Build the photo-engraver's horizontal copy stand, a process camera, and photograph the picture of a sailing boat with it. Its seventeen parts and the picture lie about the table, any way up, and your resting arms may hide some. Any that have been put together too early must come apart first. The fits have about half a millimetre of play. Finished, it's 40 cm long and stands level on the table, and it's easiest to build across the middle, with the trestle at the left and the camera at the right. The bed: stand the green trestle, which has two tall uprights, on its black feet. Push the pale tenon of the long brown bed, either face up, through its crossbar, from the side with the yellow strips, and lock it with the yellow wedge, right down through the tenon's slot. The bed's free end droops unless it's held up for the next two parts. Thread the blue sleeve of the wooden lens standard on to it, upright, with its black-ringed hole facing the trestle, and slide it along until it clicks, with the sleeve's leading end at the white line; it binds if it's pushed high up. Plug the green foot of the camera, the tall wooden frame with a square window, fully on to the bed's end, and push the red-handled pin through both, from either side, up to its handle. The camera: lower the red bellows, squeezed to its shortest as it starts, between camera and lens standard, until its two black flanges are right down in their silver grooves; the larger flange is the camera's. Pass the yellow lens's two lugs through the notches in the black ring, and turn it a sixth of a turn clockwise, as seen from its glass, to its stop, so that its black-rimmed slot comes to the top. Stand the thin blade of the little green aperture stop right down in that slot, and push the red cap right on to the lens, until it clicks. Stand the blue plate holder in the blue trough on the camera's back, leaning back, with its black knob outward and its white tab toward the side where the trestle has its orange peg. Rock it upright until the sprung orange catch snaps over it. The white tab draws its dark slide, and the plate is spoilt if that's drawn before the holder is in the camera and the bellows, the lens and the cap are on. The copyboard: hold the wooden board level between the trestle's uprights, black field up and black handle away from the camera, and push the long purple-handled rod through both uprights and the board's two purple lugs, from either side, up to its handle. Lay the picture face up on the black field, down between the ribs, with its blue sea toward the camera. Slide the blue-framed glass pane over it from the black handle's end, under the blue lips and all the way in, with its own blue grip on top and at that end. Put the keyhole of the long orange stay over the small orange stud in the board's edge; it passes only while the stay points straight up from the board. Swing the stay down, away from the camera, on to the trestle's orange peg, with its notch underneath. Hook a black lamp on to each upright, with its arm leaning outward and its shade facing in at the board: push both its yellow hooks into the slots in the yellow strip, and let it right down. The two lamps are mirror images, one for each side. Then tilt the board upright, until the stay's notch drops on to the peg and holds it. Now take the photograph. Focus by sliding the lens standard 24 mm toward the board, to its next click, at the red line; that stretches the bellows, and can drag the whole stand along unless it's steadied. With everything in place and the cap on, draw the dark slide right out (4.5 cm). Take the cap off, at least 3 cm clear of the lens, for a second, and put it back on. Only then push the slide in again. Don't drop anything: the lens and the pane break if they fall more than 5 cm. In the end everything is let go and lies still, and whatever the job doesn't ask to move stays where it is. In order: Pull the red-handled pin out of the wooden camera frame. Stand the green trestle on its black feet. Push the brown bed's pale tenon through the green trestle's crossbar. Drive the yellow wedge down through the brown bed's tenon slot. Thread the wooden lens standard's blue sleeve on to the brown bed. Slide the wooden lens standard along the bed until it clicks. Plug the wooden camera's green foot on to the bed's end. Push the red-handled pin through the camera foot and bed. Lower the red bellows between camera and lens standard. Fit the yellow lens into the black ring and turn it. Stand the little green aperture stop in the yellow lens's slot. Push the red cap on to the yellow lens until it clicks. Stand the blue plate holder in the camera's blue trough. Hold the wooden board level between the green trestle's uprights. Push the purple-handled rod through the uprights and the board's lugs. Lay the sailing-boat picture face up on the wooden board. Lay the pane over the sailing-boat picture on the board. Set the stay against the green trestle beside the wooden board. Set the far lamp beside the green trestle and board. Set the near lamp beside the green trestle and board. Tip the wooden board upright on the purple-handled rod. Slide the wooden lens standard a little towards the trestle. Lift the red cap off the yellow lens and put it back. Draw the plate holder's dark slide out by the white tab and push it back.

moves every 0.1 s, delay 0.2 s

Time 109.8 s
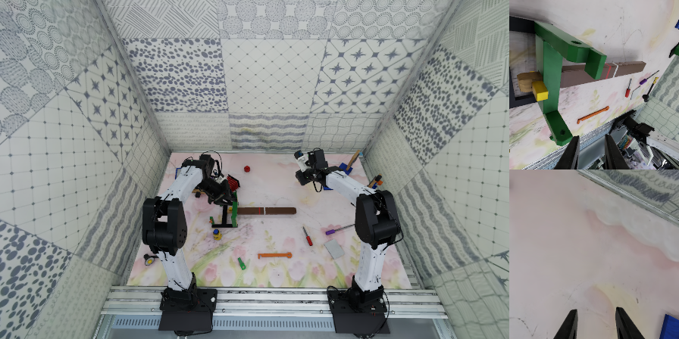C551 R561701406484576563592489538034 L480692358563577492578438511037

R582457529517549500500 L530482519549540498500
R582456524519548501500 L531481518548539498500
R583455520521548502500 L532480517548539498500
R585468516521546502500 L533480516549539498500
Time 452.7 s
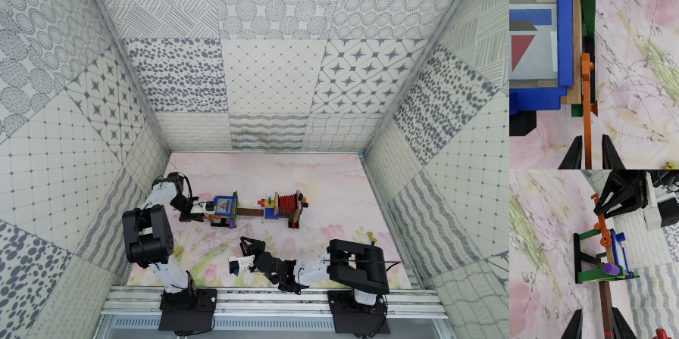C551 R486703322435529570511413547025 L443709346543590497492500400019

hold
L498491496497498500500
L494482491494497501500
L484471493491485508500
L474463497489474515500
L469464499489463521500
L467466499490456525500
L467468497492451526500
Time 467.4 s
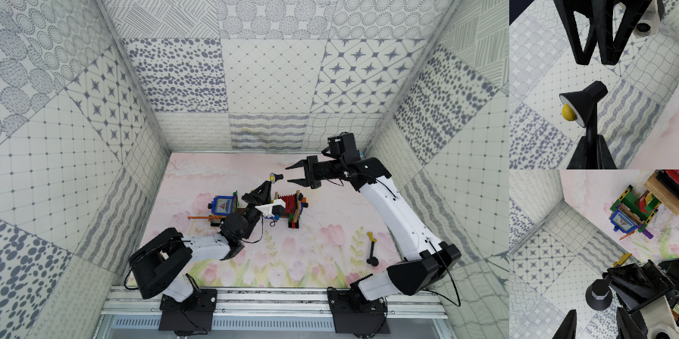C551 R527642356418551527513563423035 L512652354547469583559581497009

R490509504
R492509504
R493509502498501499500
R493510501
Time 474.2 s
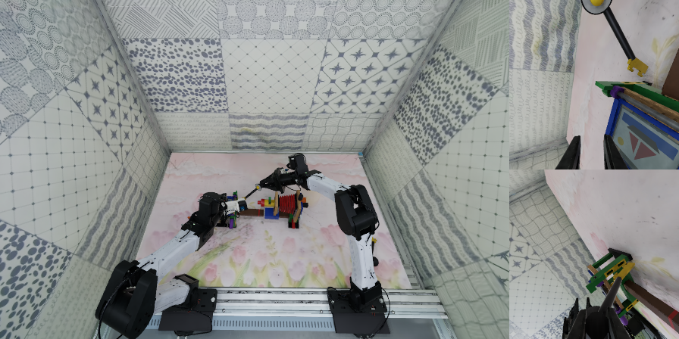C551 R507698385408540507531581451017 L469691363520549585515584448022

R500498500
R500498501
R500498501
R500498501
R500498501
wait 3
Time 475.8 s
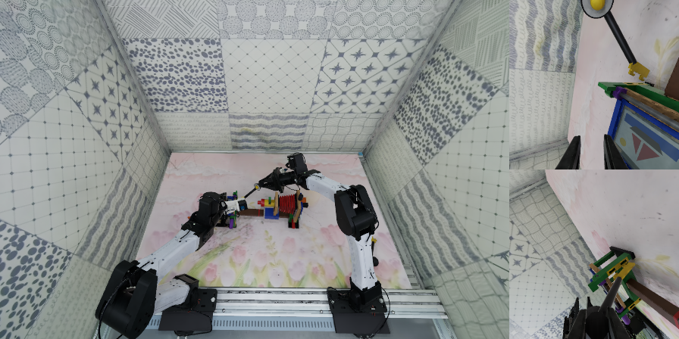C551 R506697384408539506531581451017 L469690363520549585515584448022

R499501502
R500502502
R500502503
R500502503
R500502503
R500501503
R500502502
R500502502
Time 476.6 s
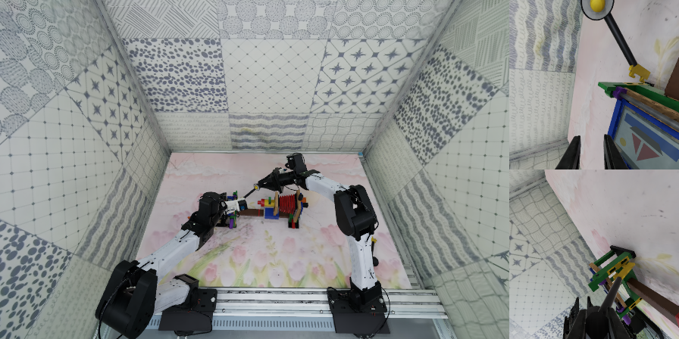C551 R505697384408539506531581451017 L469690363520549585515584448022

R500502501
R500502500
R500502500
R500502500
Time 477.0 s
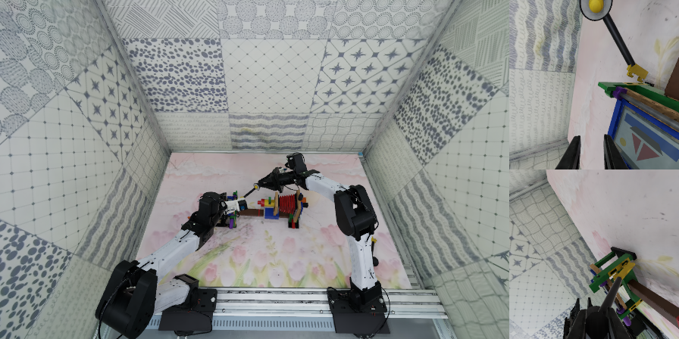C551 R505697385408539507531582451017 L469690363520549585515584448022

R500502499
hold
hold
hold
hold
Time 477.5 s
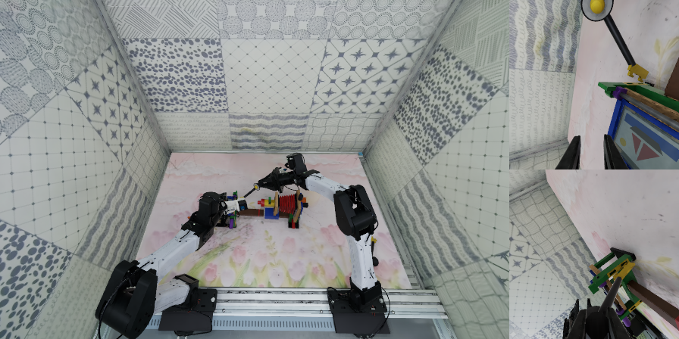C551 R505697385408539507531582451017 L469690363520549585515584448022

R499501499
R499501499
R498502499
R498502499
R498502500
R499503500
R499503500
R498503500
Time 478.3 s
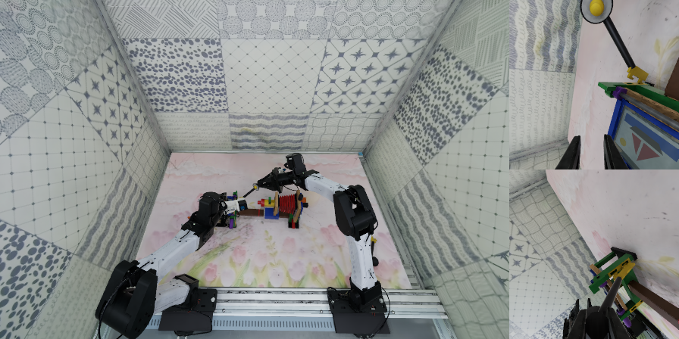C551 R505697384408539507531582451017 L469690363520549585515584448022

R498503500
R498503500
R498502500
R499502500
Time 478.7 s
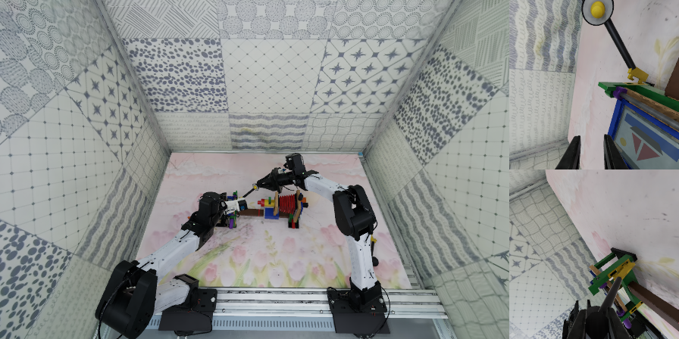C551 R504698384408539507531582451017 L469690363520549585515584448022

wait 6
R499499500
R498499500
R497499499500500499490
R497499499499500498490
R497500499499500496490
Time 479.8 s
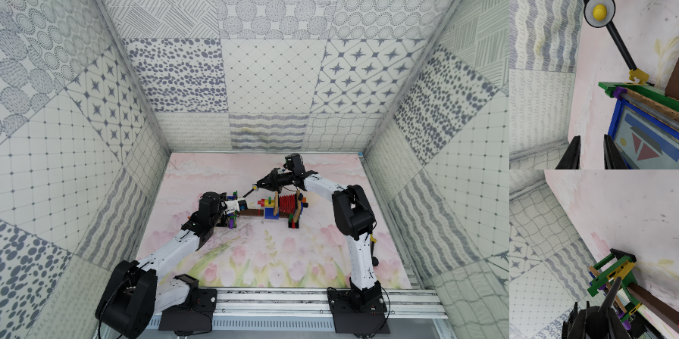C551 R504699385408540507531581451017 L469690363520549585515584448022

R498500499498501495490
R497500498498500493490
R496500497499500492490
R493496498501499493490
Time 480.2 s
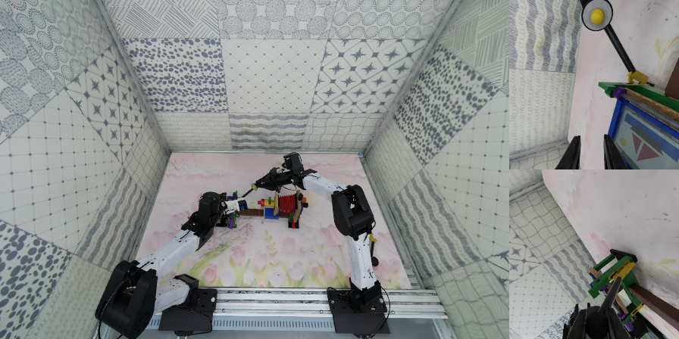C551 R503698385410543507534579449017 L469690363520549585515584448022

R491493499502499494490
R493494500502499496490
R495496499502499497490
R497497499502499499490
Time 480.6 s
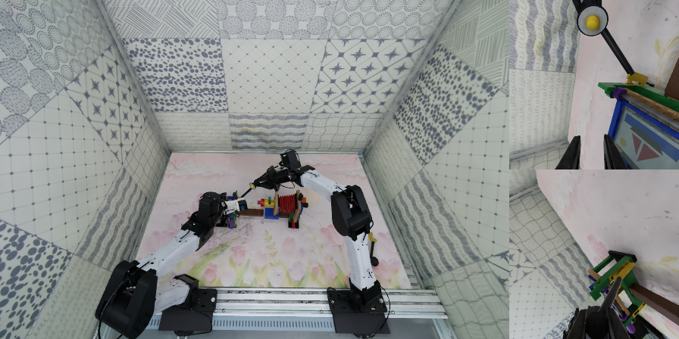C551 R501697385413549507539577449017 L469690363520549585515584448022

R497498499
R498498499
R498498499
R498498499
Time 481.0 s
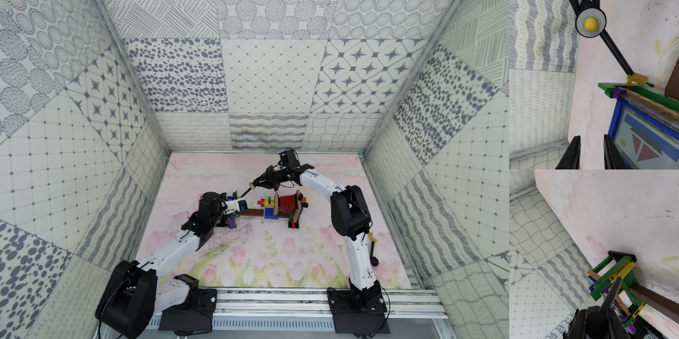C551 R500696385413549507539577449017 L469690363520549585515584448022

R498498499
R498498499
R499498500
R499499500
hold
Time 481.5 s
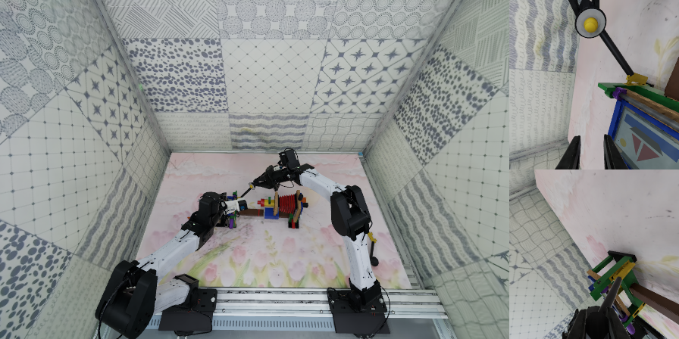C551 R500696385413549507540577450017 L469690363520549585515584448022

R498500498500499496490
R497502496498498491490
R496500497498499489490
R495500497497499489490
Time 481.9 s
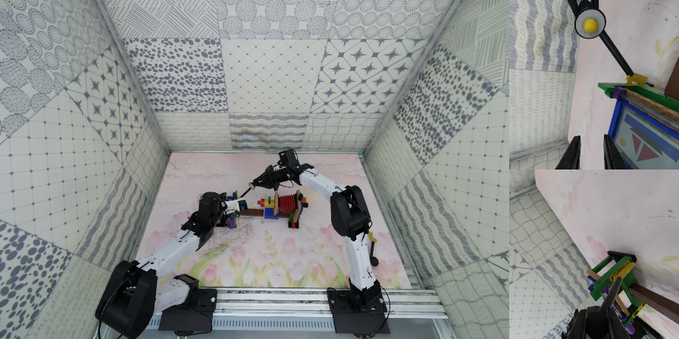C551 R499695385415552507542576451017 L469690363520549585515584448022

R496499498498500491490
R496499499498500492490
R497499500499500496490
R497498501
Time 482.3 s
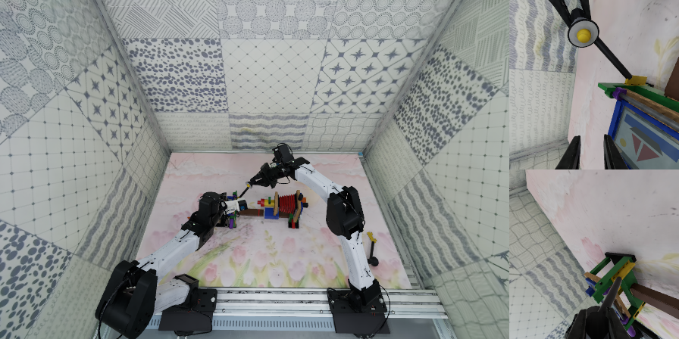C551 R497694385420560506550572452017 L469690363520549585515584448022

hold
hold
hold
hold
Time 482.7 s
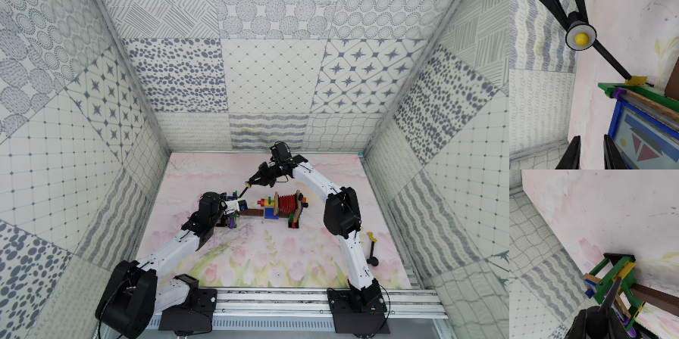C551 R496693385422562506552570452017 L469690363520549585515584448022

R499499501499499502490
R499499501499499503490
R500500501500499504490
R501500501500499504490
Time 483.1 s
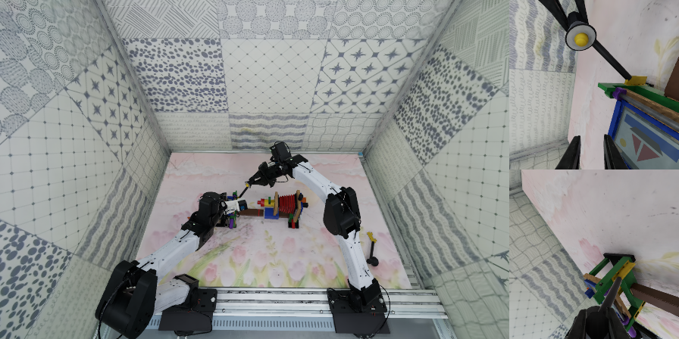C551 R496693385422562506552570451017 L469690363520549585515584448022

R501501501500499504490
hold
R501501500
hold
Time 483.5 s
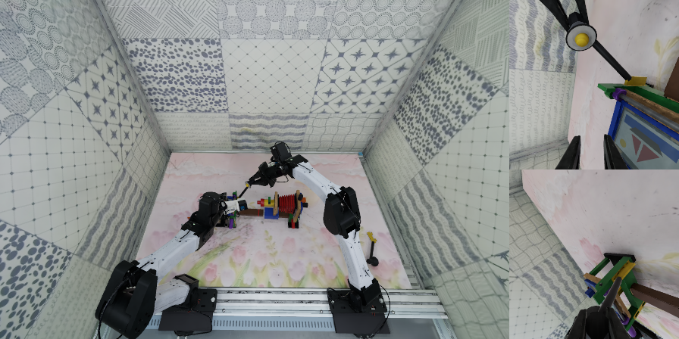C551 R496694385421561505551571451017 L469690363520549585515584448022

R500501500
R501501500
R501502500
R501503500
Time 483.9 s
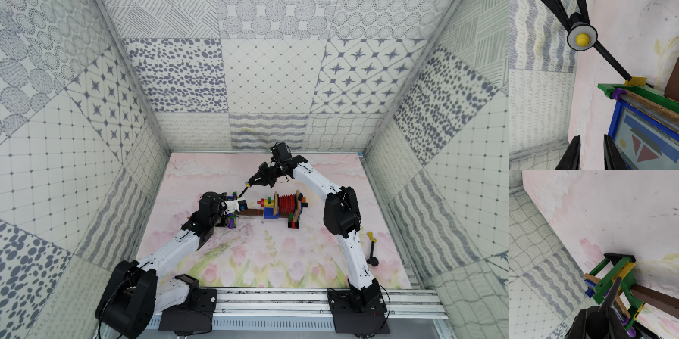C551 R496694385421561505551571452017 L469690363520549585515584448022

R501503500
R501503500
R501503500
R501503500
R501502499
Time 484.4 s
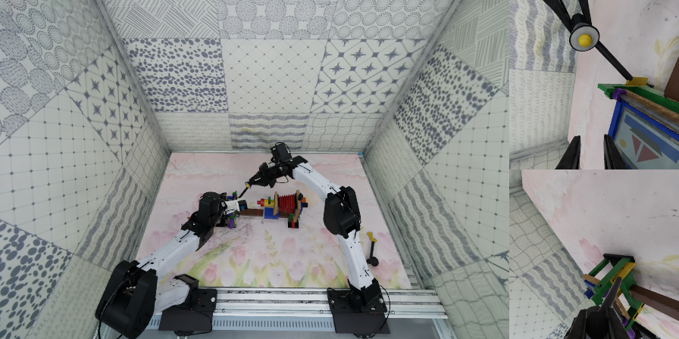C551 R496695385421561505551571452017 L469690363520549585515584448022

hold
hold
hold
hold
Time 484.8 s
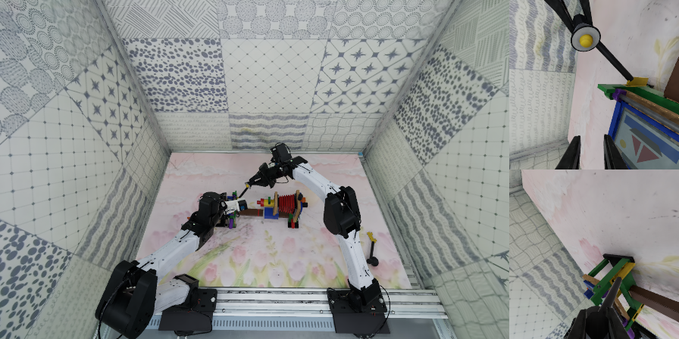C551 R496695385420560505551571452017 L469690363520549585515584448022

hold
hold
hold
R502500499
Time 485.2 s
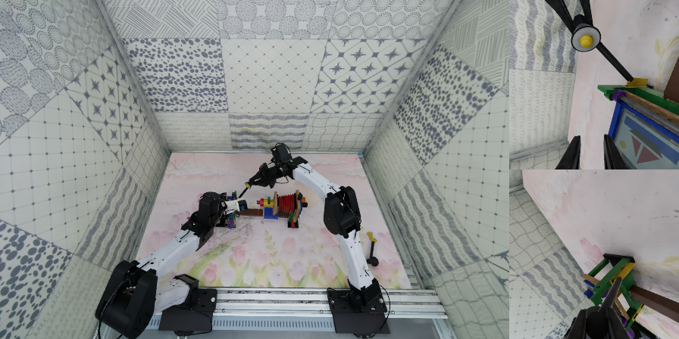C551 R496695386420559505550572452017 L469690363520549585515584448022

R502499499
R502499499
R502498499
R502498499
R502498499
R502498499
R502499499
R502498499500500500518
R502498499500500500518
R502499499500500500516
R504500498
R504499498
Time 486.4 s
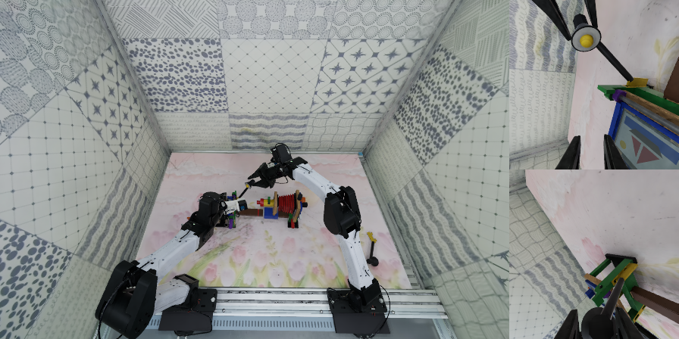C551 R495695386419558505549573453034 L469690363520549585515584448022

R504497499
R511494498499500498500
R518490497
R536481503505501496500
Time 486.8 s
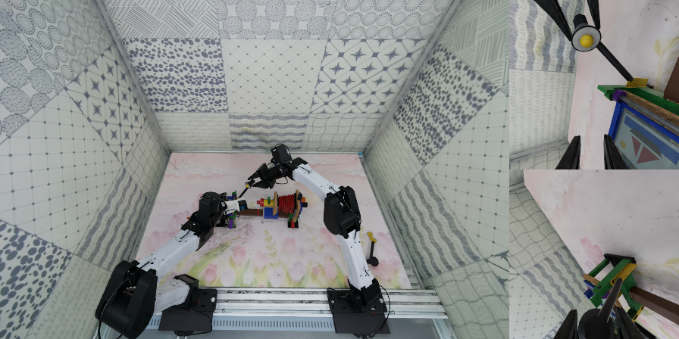C551 R496696385419559504550572452034 L469690363520549585515584448022

R551472509510503494500
R568467515516506491500
R577467517520508488500
R582474513521509484500
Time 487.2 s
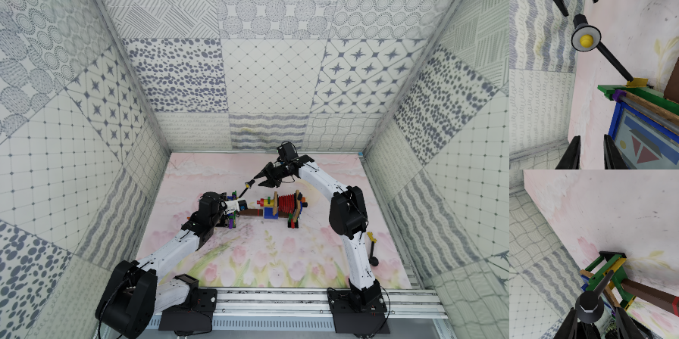C551 R508689386421561509551573454034 L469690363520549585515584448022

R582479511521509482500
R583485505520510480500
R584488502519510478500
R585490496518510476500
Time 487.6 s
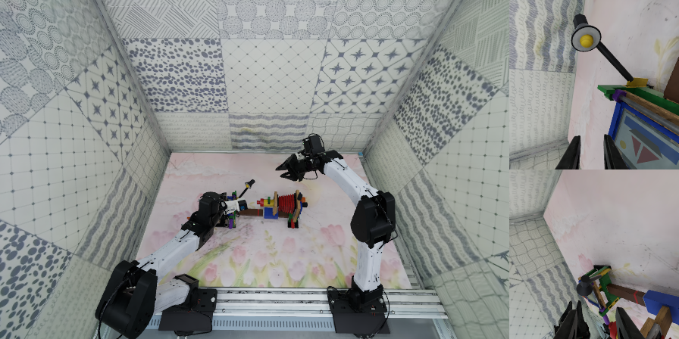C551 R533680388432567529556574463034 L469690363520549585515584448022

R585490493518509475500
R584495485515509474500
R583499479513509473500
R579507471510508472500
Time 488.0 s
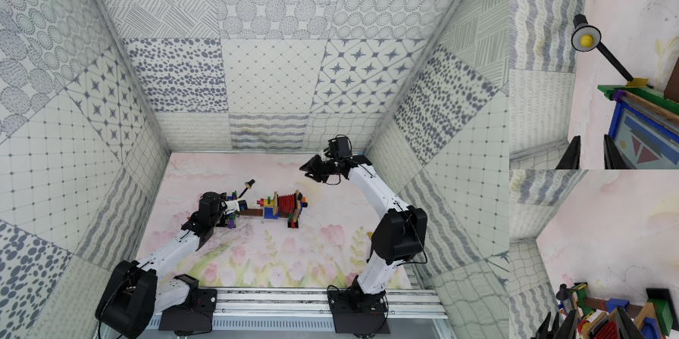C551 R559675384450573547567567468034 L469690363520549585515584448022

R576514465508507471500
R571521460505506471500
R567524457503506471500
R563527455501505471500
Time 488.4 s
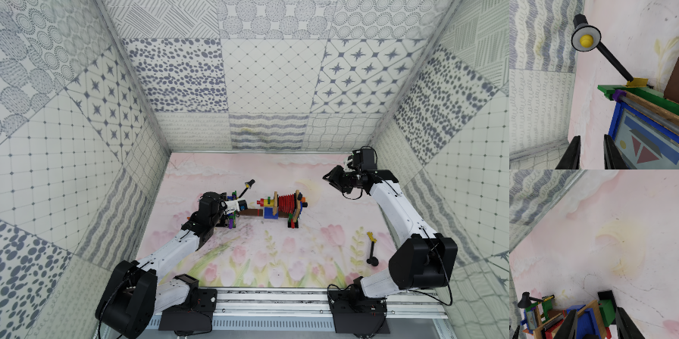C551 R581678371472579555579552466034 L469690363520549585515584448022

R560528453500505471500
R557531451498504471500
R555532449497504471500
R552534447494504472500
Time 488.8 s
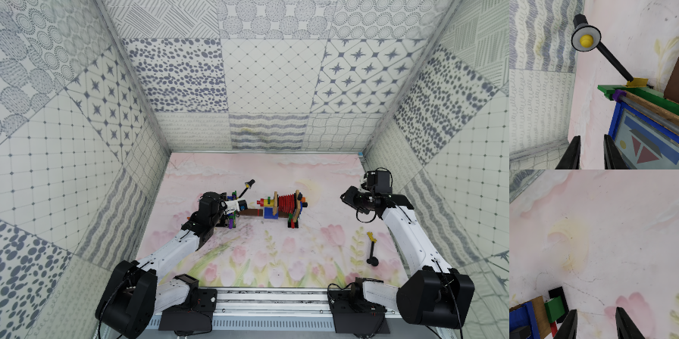C551 R597688353494584555587531462034 L469690363520549585515584448022

R549535446493504472500
R545537445491503473500
R541540443490503474500
R535536450490503477500
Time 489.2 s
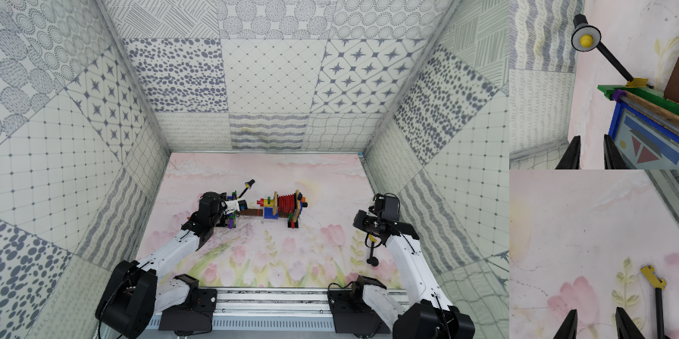C551 R610700333516586549590508457034 L469690363520549585515584448022

R529532456490503481500
R522522470492503486500
R517516478494503490500
R512507489496502492500
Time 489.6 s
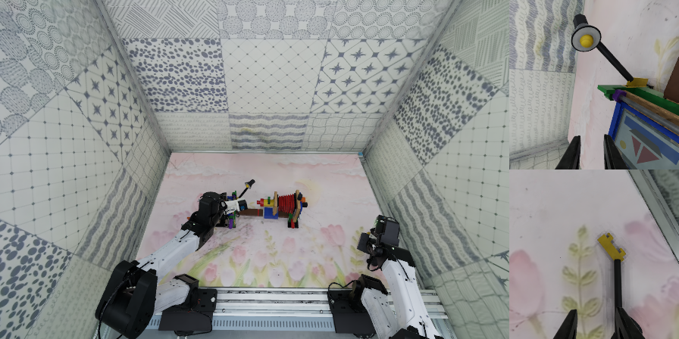C551 R616712318530586541589490455034 L469690363520549585515584448022

R510503494497502494500
R509500497498502495500
R508500498498502496500
R507500498498502496500
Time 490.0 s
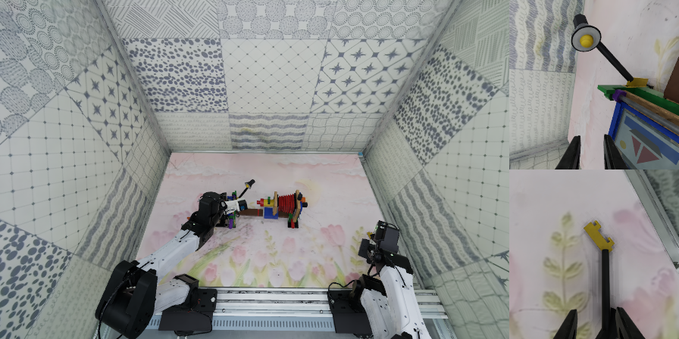C551 R618713315534586539588486455034 L469690363520549585515584448022

R507501498498502497500
R506501498498502497500
R504501498
R503501498
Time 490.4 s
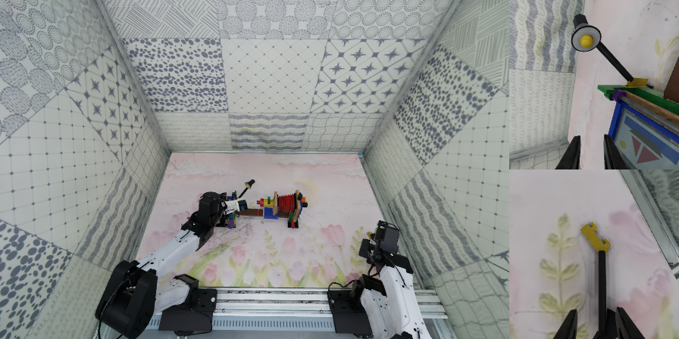C551 R619713315536585538588484455034 L469690363520549585515584448022

R501501499
hold
hold
hold
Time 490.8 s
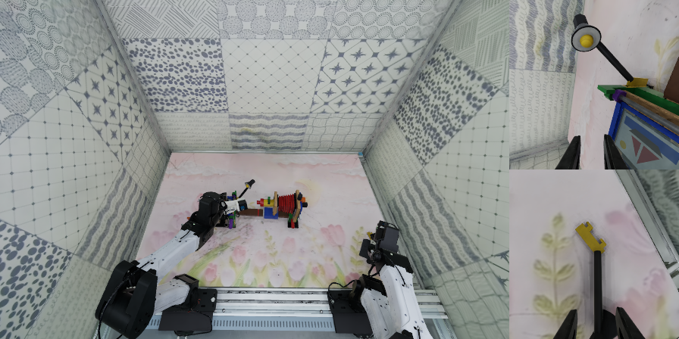C551 R619714315537585537587482454034 L469690363520549585515584448022

R506505508503500499500
R511509515506500498500
R511508515506499498500
R509507517506498498500
R507505518506498499500
